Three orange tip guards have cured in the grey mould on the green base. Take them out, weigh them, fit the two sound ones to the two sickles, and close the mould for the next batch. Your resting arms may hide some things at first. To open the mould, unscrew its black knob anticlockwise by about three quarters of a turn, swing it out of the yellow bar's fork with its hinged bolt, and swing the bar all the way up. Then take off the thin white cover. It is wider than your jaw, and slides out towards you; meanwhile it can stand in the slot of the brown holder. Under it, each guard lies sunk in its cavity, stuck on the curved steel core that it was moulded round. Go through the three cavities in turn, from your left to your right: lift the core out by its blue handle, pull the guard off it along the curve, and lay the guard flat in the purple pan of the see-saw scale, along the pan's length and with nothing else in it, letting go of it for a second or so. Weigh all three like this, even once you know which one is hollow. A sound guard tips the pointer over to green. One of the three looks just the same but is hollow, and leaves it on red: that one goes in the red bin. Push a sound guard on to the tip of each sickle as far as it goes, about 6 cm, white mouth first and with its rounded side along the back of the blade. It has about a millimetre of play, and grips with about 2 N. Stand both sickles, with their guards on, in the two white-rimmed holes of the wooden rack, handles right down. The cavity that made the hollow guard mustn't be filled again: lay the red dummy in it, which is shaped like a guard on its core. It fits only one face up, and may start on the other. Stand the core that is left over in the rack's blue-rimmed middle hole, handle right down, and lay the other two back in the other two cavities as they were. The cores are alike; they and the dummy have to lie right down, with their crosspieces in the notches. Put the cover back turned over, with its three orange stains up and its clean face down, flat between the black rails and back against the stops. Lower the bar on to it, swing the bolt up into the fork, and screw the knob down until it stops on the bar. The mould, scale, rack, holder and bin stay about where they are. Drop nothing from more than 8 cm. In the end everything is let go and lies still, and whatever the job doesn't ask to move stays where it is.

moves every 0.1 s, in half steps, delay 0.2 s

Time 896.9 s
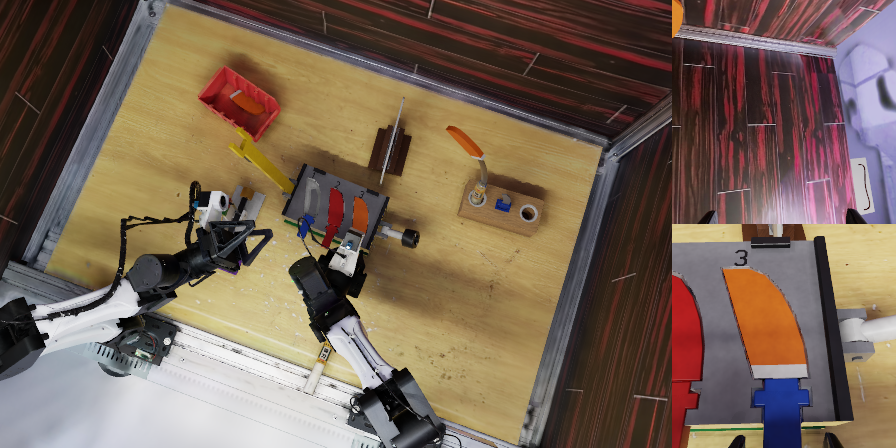C578 R503844312532562572591499459037 L462780310588466534462408506059

R499508498
hold
hold
hold
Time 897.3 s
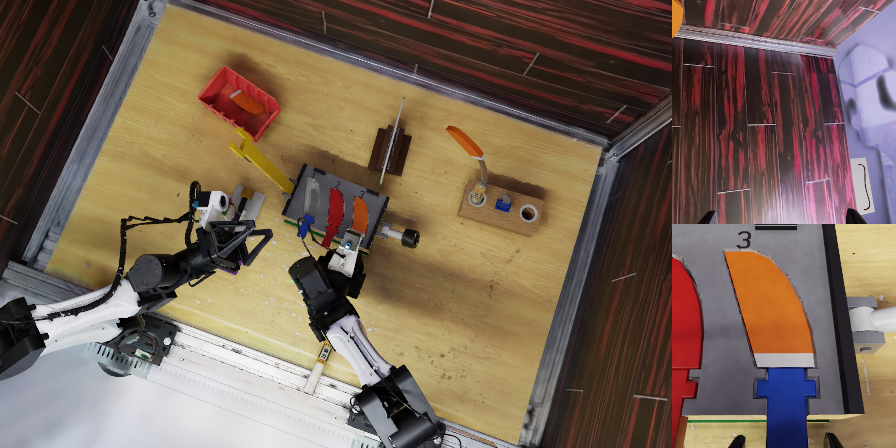C578 R503846312531564571592499461037 L462780310588466534462408506059

R500498500500500500463
R500500500500500500463
R500500500500500500483
R500500500500500500483
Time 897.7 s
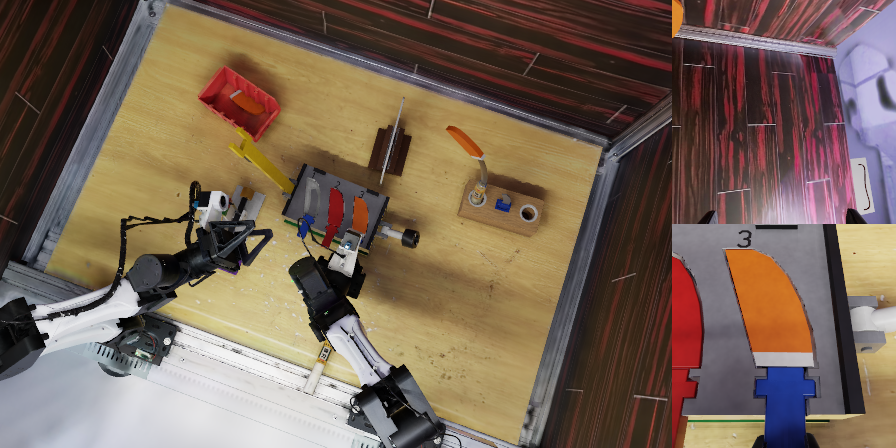C578 R503846312531564571592499461017 L462780310588466534462408506059

R500500500500500500483
R500486500
R500474500
R500460500
R500448500
R498450501
R499456503
R499462503505502502490
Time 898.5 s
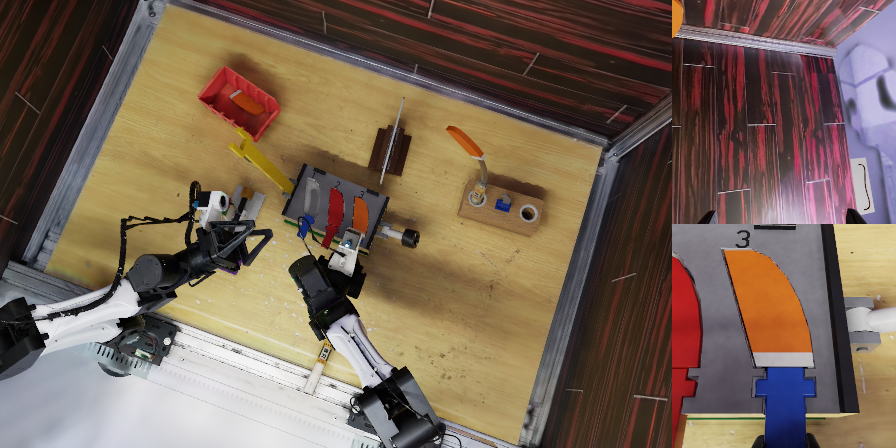C578 R503845311531565569592497461018 L462780310588466534462408506059

R499464503505502502490
R499464503505502502490
R499464503507502501490
R499466503507502501490
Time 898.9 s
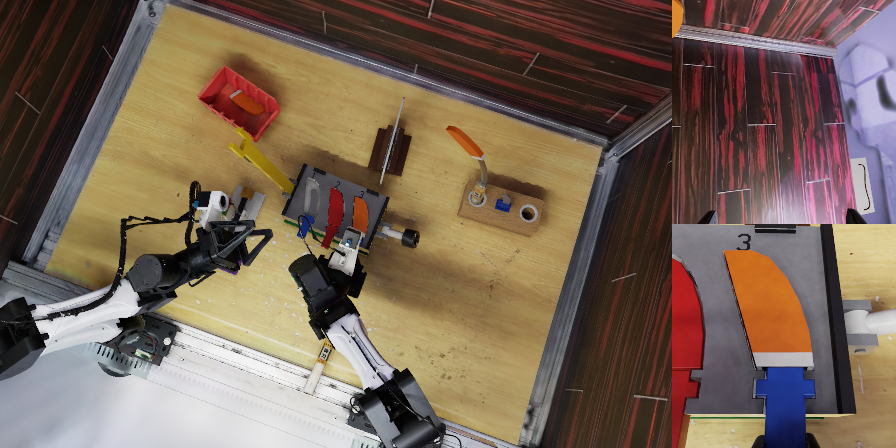C578 R503844311531566569592497461018 L462780310588466534462408506059

R499470503507502501490
R499474507507502501490
R498480510507502501490
R498488510507502501490
